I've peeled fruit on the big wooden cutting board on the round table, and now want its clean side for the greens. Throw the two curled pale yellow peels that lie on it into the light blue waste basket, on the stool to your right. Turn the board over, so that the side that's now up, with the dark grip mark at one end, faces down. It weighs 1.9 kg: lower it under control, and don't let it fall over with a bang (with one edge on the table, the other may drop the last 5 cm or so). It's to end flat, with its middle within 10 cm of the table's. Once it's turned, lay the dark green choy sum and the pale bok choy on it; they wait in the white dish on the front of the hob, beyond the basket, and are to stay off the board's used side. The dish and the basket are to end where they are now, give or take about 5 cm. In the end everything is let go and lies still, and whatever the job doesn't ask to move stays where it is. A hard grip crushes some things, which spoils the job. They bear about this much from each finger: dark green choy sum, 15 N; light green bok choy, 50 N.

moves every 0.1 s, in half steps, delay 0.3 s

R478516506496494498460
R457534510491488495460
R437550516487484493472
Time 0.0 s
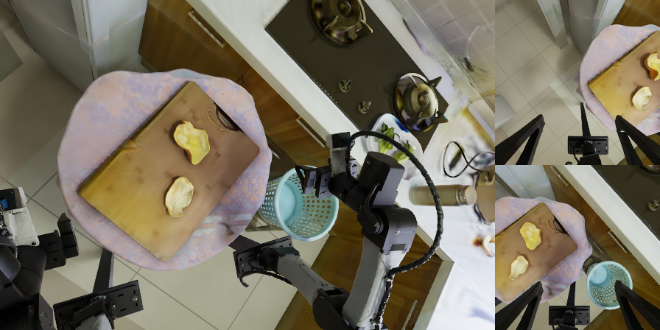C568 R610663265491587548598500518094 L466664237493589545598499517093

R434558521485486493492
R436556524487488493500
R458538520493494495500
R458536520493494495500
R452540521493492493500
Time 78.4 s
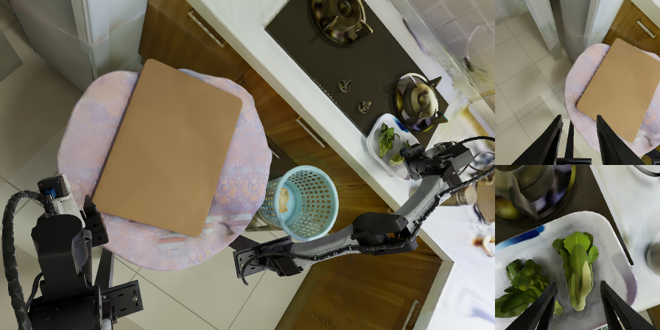C568 R728698274543586527551502414057 L480666246492581559597493522046

R517554508 L451516451470514517500
R515554507 L461520452470514517500
R513552507 L467524453470514517500
R513550505 L467526453470514517500
R513550505 L467526453470512517500
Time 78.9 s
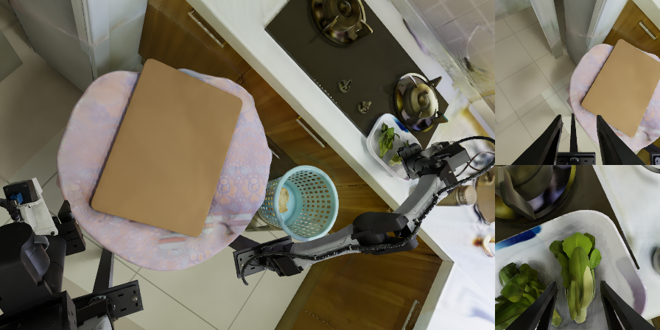C568 R729701275543586528551502414057 L473663244495582557597491522046

R513548507 L467524455470512517500
R513550505 L469524455471512515500
R511550505 L474526456471512517500
R510548503496498504500 L480528456471512517500
R510544503 L484530459471514517500
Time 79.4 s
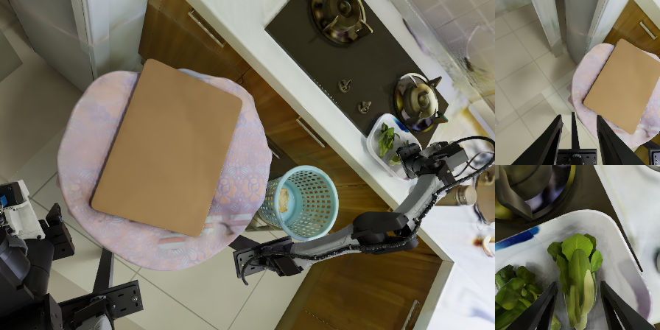C568 R730702275544586528551502414057 L469661243496583556597490522046

R509544505 L484530459471512517500
R508542503 L482532460472512519500
R508542503 L482532460472512519500
R506540501 L482528462474510519500
R504526502 L485522467479508516500
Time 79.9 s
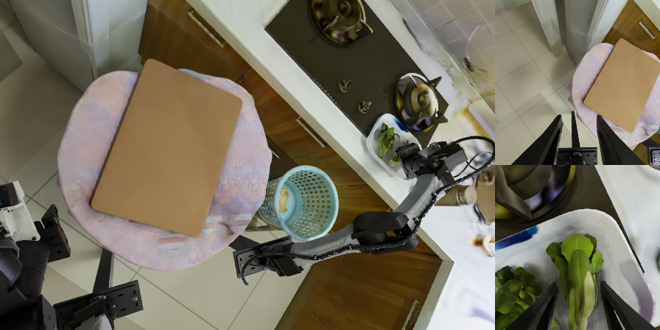C568 R730703275544585528551502414057 L469661242497583555597489521046

R502508502 L488514475485508513500
R500506500 L492508483491506509500
R498508500 L495504490495504507500
R498506498
R498506498
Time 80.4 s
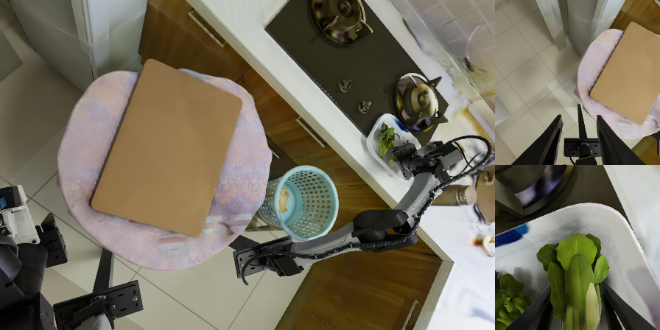C568 R731708276543586527552502414057 L467664239494588547598496519046

R498506498 L502498504
R498506498 L502498504
R498506498 L502498504
R498506498 L502498504
R498506498 L502498504
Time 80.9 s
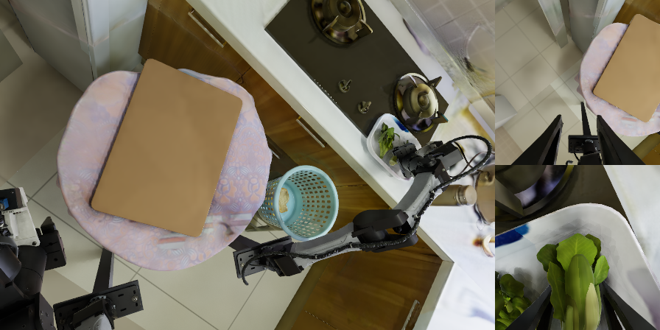C568 R731708276543586527552502414057 L466665237492589545598500517046

R498506498 L502498504
R498506498 L502498504
R500506498
R498506498498500502495
R498506498498500502495
R498506500498500502491
R496506502498500502491
R494506503498500502491
R494504501500500502491
R494504501500500502491
R492504503500498502491
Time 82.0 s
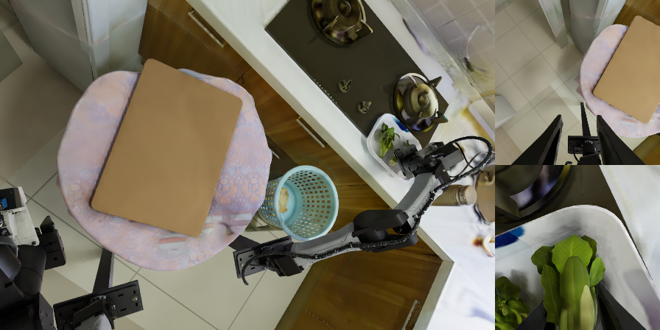C568 R732708275543586527551501414046 L466664237492589545598500518046

R492504503500498502491
R492504503500498502491
R492504503500498504491
R490504503500498504491
R490504503500498504491
